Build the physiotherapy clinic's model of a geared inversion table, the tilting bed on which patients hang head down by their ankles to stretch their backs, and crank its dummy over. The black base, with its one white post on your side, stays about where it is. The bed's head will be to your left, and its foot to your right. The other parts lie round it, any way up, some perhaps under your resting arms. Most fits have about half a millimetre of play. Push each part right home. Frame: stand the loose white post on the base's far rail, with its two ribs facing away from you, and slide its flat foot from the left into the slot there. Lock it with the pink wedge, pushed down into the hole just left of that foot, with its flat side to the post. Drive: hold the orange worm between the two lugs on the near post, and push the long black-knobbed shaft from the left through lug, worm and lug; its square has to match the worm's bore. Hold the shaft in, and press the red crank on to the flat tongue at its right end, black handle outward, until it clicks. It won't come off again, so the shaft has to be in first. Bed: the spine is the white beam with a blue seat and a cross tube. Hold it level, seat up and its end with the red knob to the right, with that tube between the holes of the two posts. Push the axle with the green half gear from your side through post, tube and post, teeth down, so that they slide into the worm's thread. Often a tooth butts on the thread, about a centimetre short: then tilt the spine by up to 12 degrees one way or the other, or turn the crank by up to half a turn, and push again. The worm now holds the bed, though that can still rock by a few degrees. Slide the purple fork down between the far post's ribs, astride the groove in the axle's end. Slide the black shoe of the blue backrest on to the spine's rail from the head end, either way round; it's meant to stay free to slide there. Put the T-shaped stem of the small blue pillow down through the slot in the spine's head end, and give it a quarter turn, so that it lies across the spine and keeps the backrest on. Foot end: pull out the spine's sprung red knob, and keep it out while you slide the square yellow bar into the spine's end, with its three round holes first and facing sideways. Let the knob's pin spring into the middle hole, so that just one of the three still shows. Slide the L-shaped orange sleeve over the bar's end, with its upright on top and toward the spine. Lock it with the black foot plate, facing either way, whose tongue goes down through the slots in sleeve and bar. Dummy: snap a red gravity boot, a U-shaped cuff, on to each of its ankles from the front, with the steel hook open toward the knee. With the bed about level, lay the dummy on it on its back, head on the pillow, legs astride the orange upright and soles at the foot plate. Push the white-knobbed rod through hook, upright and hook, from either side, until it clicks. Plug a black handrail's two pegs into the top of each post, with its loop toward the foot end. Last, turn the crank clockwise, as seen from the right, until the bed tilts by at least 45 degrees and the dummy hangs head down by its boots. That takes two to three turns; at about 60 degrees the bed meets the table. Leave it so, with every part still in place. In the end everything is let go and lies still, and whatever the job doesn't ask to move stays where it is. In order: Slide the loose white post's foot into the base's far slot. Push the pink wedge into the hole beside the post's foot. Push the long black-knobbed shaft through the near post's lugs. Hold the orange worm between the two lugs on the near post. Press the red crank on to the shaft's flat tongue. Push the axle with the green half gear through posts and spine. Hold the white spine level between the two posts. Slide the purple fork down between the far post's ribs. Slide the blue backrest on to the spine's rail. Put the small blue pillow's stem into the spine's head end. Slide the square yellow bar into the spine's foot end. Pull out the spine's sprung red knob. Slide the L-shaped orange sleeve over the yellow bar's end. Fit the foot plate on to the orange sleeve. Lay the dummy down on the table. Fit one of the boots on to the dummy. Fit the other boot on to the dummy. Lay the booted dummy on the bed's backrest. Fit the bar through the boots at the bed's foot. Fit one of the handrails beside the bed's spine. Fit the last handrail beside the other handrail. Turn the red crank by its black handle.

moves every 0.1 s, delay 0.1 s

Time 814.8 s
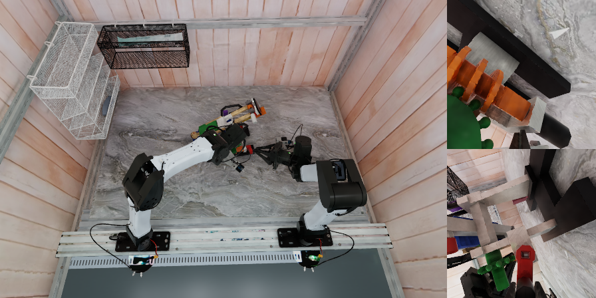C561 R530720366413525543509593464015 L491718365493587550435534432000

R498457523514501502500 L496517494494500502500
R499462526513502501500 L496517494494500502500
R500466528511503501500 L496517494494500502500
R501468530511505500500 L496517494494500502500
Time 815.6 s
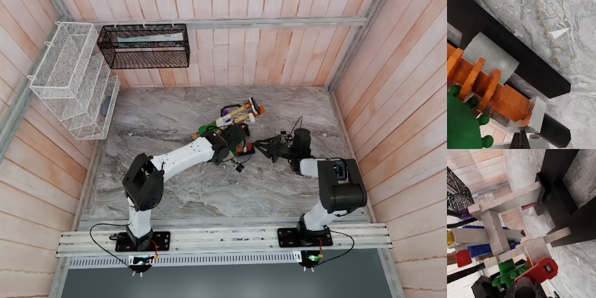C561 R529716371414526543509592463015 L491718365493587550435534432000

R504488534508508499500 L496517494494500502500
R505494533507508498500 L496517494494500502500
R505500531505508498500 L496517494494500502500
R505505528503508498500 L496517494494500502500
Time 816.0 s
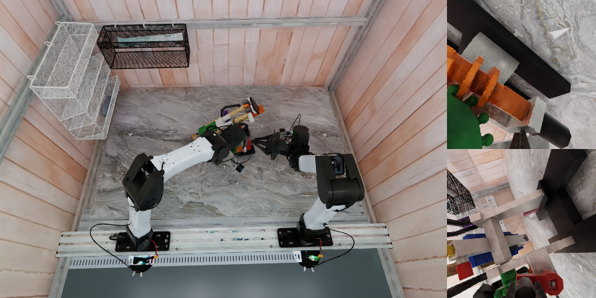C561 R528717375414526543509592463015 L491718365493587550435534432000

R506510525501508497500 L496517494494500502500
R505515521499507497500 L496517494494500502500
R503515515498505498500 L496517494494500502500
R502515509498502499500 L496517494494500502500
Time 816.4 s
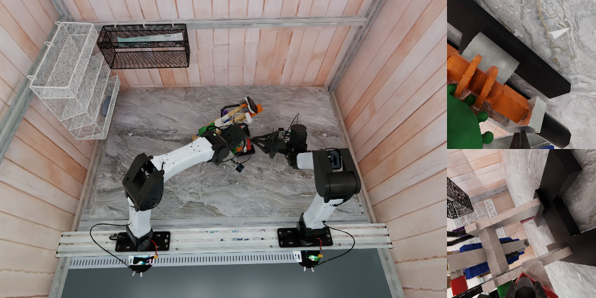C561 R528720378414527544509592461015 L491718365493587550435534432000

R499505504501499501500 L497513495496500502500
R496497500503497503500 L498509497497500501500
R497495501503497502500 L499506498498500501500
R497495501503497502500 L499504499499500500500
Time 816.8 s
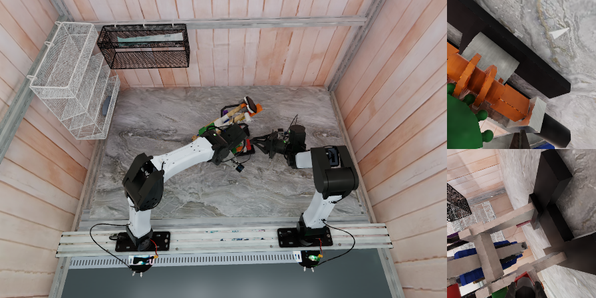C561 R528722379414528544509591461015 L491718365493587550435534432000

R497495501503497502500 L499504499
R497495501503497502500 L499504499
R497495501503497502500 L499504499
R497495501503497502500 L499504499
R497495501503497502500 L499504499
R497495501503498502500 L499504499
R497495501502498502500 L499504499
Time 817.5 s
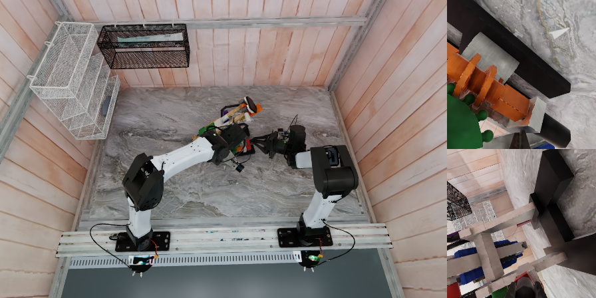C561 R528722379414527543509592461015 L491718365493587550435534432000

R498495501 L499504499
R498495501 L499504499
R498496501 L499504499
R498496501 L499504499
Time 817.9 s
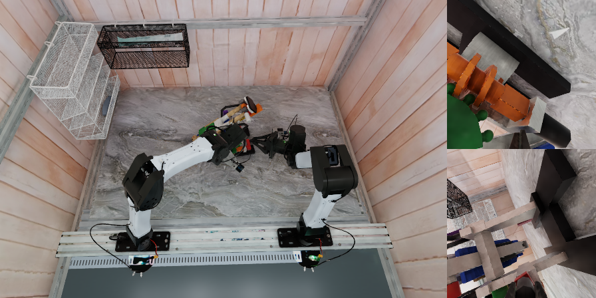C561 R527722379413526543509592462015 L491718365493587550435534432000

R498496501 L499504499
R498496501 L499504499
R501503501499501500500 L499507498498500501500
R504511501497503499500 L499509497497500501500
R506516501495504498500 L498513495496500502500
R507520501493505498500 L497516494495501502500
R507523499492506497500 L497516494495501502500
